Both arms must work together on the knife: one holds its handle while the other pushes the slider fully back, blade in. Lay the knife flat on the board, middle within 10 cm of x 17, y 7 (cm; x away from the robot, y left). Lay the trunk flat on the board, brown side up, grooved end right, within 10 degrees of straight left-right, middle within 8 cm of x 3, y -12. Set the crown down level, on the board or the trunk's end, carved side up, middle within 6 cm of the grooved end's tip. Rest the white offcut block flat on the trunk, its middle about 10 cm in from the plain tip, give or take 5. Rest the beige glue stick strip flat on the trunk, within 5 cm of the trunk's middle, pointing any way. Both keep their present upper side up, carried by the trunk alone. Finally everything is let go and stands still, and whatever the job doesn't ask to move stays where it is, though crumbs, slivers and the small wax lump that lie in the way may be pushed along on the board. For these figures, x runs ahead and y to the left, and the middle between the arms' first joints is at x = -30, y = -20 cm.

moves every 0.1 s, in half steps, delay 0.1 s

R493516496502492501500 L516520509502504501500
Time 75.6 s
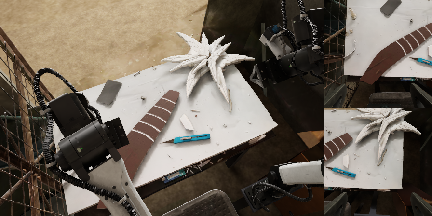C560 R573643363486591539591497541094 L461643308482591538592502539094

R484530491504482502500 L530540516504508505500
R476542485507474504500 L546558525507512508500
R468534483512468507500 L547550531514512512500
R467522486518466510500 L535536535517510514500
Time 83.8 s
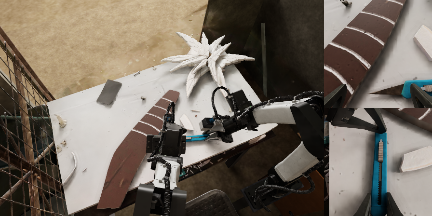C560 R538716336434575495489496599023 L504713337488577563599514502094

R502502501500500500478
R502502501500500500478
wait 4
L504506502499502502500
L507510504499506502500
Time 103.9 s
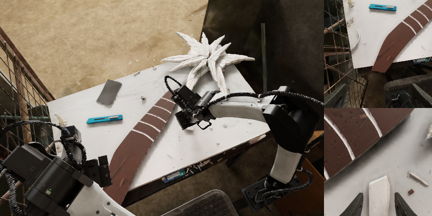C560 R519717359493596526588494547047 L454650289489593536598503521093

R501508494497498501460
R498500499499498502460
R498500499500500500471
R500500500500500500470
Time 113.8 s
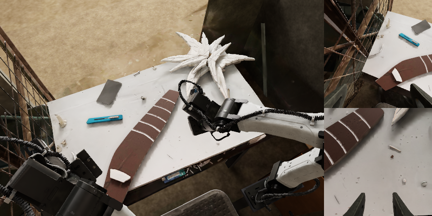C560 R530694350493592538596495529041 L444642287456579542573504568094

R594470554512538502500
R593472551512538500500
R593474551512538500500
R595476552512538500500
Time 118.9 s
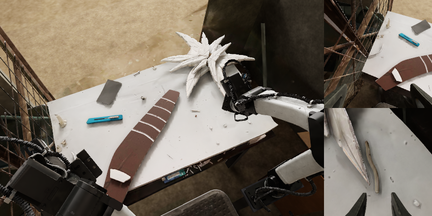C560 R570707376519589542595494470037 L444642287456579542573504568094

R499550513
R501548507
R499548502
R499548497496496498500
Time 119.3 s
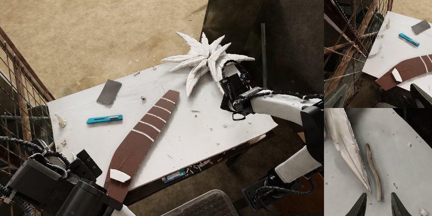C560 R570709378519588543595495469037 L444642287456579542573504568094

R500548496496496498500
R501546494495496497500
R501542494495496497500
R500540496495496497500
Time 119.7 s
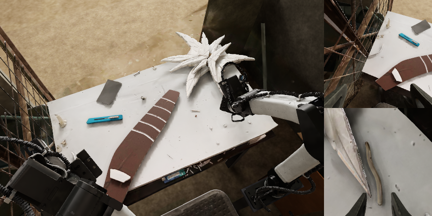C560 R570712378518588544595495469037 L444642287456579542573504568094

R501538494495496497500
R504538493495496497500
R503534490495496497485
R503534490495496497485
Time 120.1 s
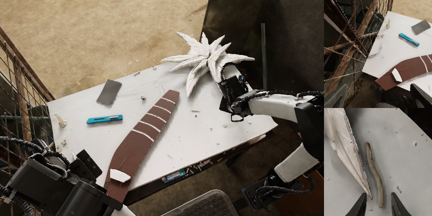C560 R569713379518588544595496469030 L444642287456579542573504568094

R505532491495496497492
R503532490493496496500
R502526492495496497500
R502516496
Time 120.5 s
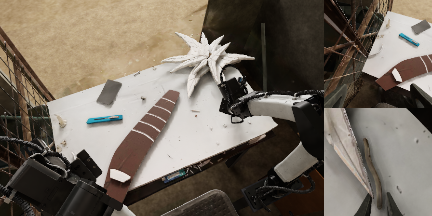C560 R570716378519589542595494470022 L444642287456579542573504568094

R498506499499498502478
R499502502499500502478
R499500502499500502492
R500500500500500500492
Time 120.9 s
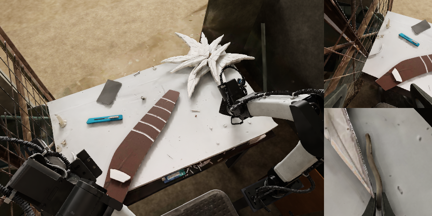C560 R570717377518589542596494471009 L444642287456579542573504568094

R500500500500500500492
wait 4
R500476500
R500452500
R500426500
R499402502
R480394491504498502492
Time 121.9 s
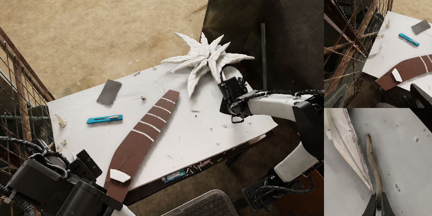C560 R570711378519589542596494471008 L444642287456579542573504568094

R461400476500496500492
R444426457
R431442448498496499492
R435452444499500497492
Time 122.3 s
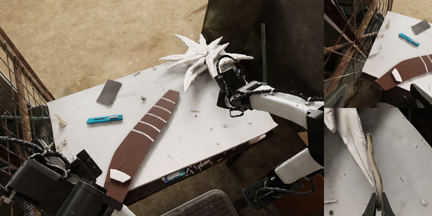C560 R560701375515590542597495477008 L444642287456579542573504568094

R462458461
R461462467506506497492
R455470466506506497492
R436474458506504497492
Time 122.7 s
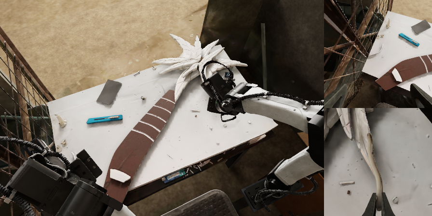C560 R550698368513590542598495480008 L444642287456579542573504568094

R455478470505506496492
R459484471505508496492
R458484468506506494492
R440482460506504494492
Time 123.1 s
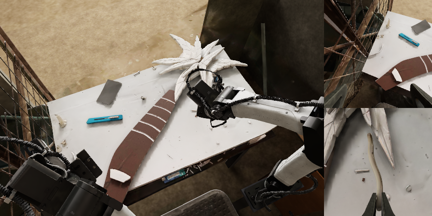C560 R540698363512590542598496482008 L444642287456579542573504568094

R456482469506504494492
R458482472507506495492
R457484470506506494492
R440484460506502494492
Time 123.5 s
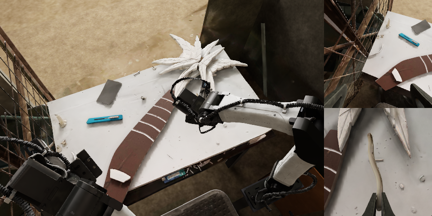C560 R529698358511590542599496484008 L444642287456579542573504568094

R458484468506502494492
R462484470506504494492
R460482469507504492492
R442482461508502493492
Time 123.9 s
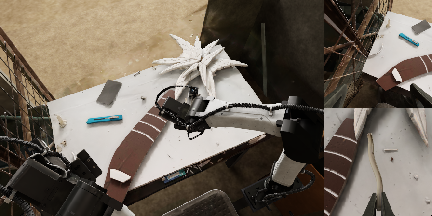C560 R519698353509590542599496486008 L444642287456579542573504568094

R459484466508502493492
R465486469507502492492
R462484470507504492492
R445484463507502492493
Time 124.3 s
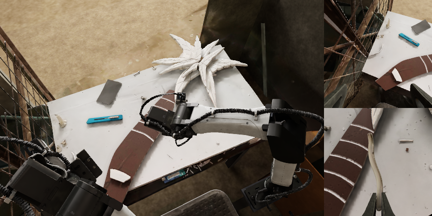C560 R508698347508590542599497489008 L444642287456579542573504568094

R462486465507500492493
R466488466508500490493
R464488466509502489492
R444486460508500490493
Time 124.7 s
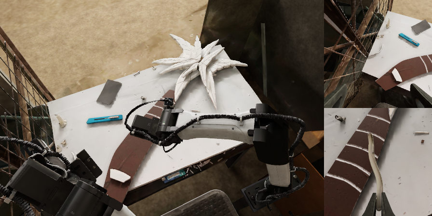C560 R497698342506590542600498491008 L444642287456579542573504568094

R464488466508500490492
R473496467509500489492
R472502468509502489492
R452508462508500490492
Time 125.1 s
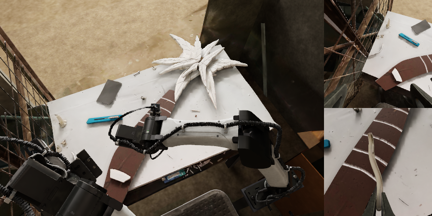C560 R487698337505590543600498493008 L444642287456579542573504568094

R470506467508500490492
R483516472509500489492
R493522480509500489492
R486526483508500490492
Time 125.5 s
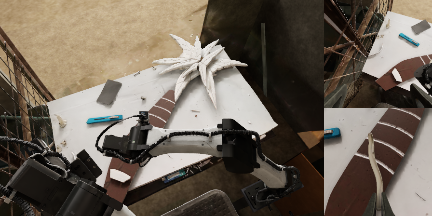C560 R479703332504590543600497496008 L444642287456579542573504568094

R487528482508500490492
R489520483508500493492
R494508485510500494492
R500504491510500494492
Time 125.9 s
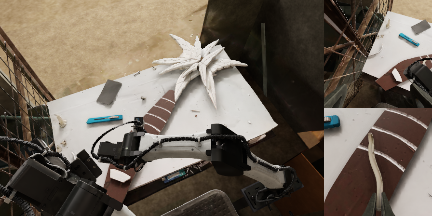C560 R476709330506590542600495497008 L444642287456579542573504568094

R503504495509502496492
R505506498509502496492
R505508498509502496492
R505512498509502496492
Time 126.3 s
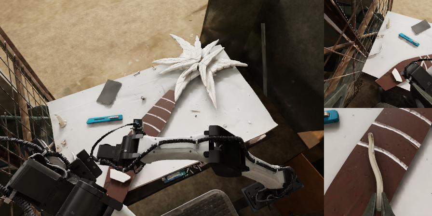C560 R475710329505590543600495497008 L444642287456579542573504568094

R508518498509502496492
R510516499510502494492
R513512498510502494492
R510506499510502494492
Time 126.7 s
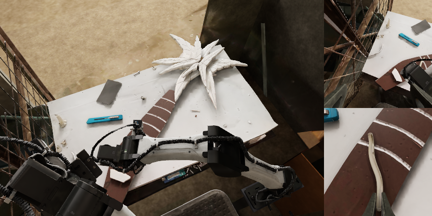C560 R475712329505590543600496497008 L444642287456579542573504568094

R513504498510502494492
R513504498508502493492
R513504498508502493492
R511504497508502493492
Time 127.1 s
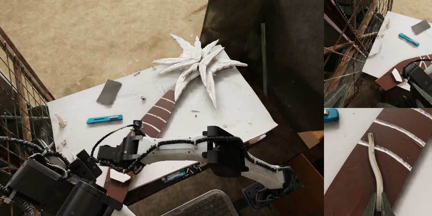C560 R475712329505590544600496497008 L444642287456579542573504568094

R513502498506502494492
R512500500503500495492
R511498501
R508498502
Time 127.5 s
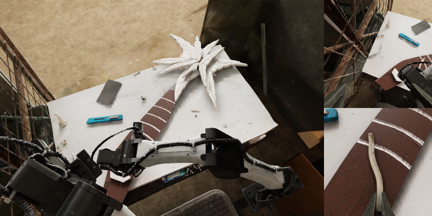C560 R475713329507588546600495496008 L444642287456579542573504568094

R506496501
R502496501
R502496501
R500496500
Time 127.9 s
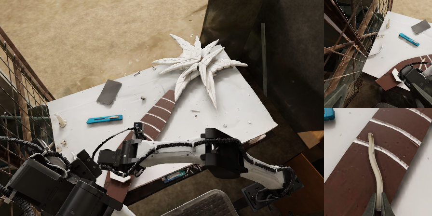C560 R476713329508588546600493496008 L444642287456579542573504568094

R499496502
R499494502
R497494501
R497494501
R497494501
R497494501
R498494499499500502520
R498494499499500502520
R498494499499500502515
R498496499
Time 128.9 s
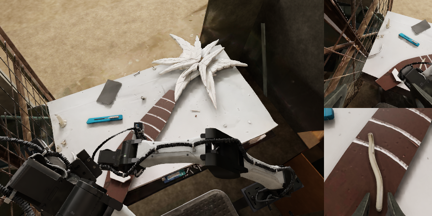C560 R476713329508588546600493496027 L444642287456579542573504568094

R498496499
R498496499
R496466498502500508500
R496436498503500515500
R497428501503500515500
R495410502505500521500 L502512496497506496500
R495408502506500522500 L505524496496510495500
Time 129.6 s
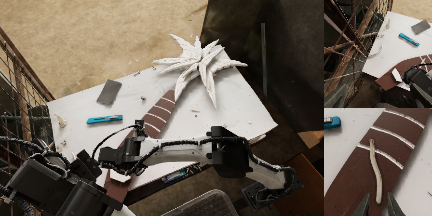C560 R476704329502588547600499496027 L444642287457579542573504568094

R497422501506500517500 L505528496496512495500
R513444521505500512500 L509546496492522493500
R531466540 L512554495489530494500
R545480559502500501500 L513562493488534493500
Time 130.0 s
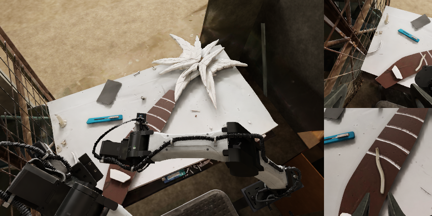C560 R479695329498588547600504497027 L444648286463583542577503563094

R543482576500500504500 L515562494488538493500
R532482575501498507500 L514552496489534494500
R529484568498496508500 L515552497489534494500
R524486564497492510500 L513554498489534494500
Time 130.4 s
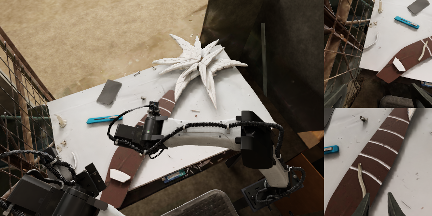C560 R489694341502588548600500495027 L446656284471586542586504551094

R528490566495492509500 L514560496489534491500
R513490551497494510500 L508546498492526493500
R512490552497494510507 L510544499492526493500
R516492554497492510507 L511546497491526495500
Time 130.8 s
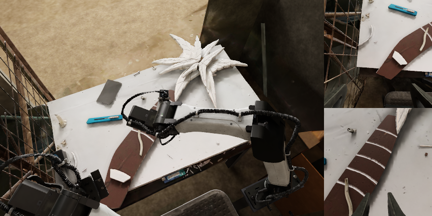C560 R497693350504589546600498495030 L447662283478588541591504540094

R529494564495492509500 L512556495489530494500
R518490554497494510500 L507544495492524493500
R516488554499494511505 L505544496493524496500
R517490555499492511505 L505544496492526498500
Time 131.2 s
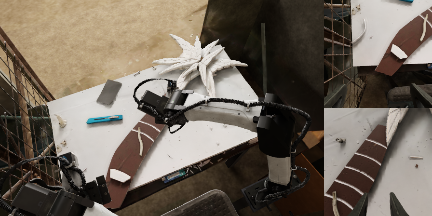C560 R505694359505590543600497495035 L449669281484591538595504530094

R526492565497492510500 L507554495490528497500
R516488557499494511500 L501542498492522498500
R516488557499494511500 L497542496491524500500
R518490558500490509500 L497546496490526501500
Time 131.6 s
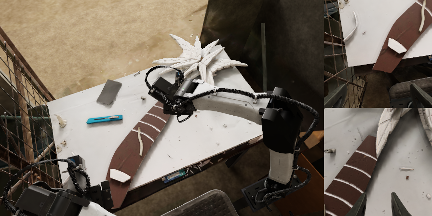C560 R512694368506591541600495496037 L451675280491593536598502520094

R528490566500490509500 L499556493488530500500
R519490556501494510500 L498546492490524501500
R518488558501494510508 L496546491489524503500
R517488560500492512508 L498548492486526504500
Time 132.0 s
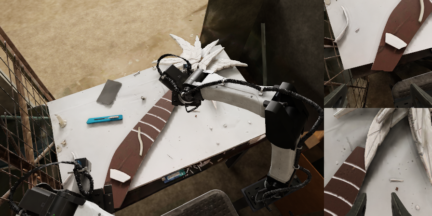C560 R520695376507592539600493497041 L452681279496594534600501510094

R525488571500490512505 L501558489485528503500
R516486562503494511500 L499546490487522502500
R513484564503492511505 L500546491486524504500
R511484568503490511500 L499548493486528504500
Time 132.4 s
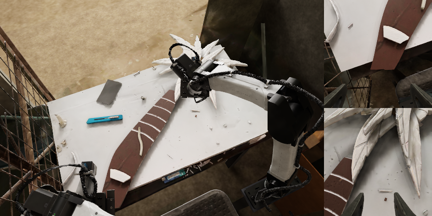C560 R528695383509593536600492497047 L452687277498595530600502501094

R517484580503490511500 L505560491483532502500
R512488573503494511500 L503548490486526501500
R513498571502492508505 L501546489486526504500
R513510571499490506500 L501548489485528506500
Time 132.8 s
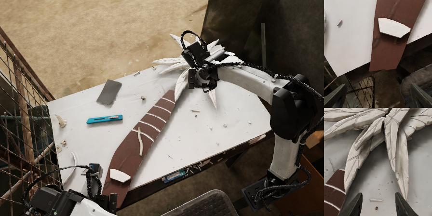C560 R534691392507593537600494498051 L453694276500597526599503490094

R519518577498490504500 L506556489485530503500
R517518569498494504500 L506548489486524501500
R514520558498492504500 L501540489487522502500
R503522548497492505500 L500536491488520505500
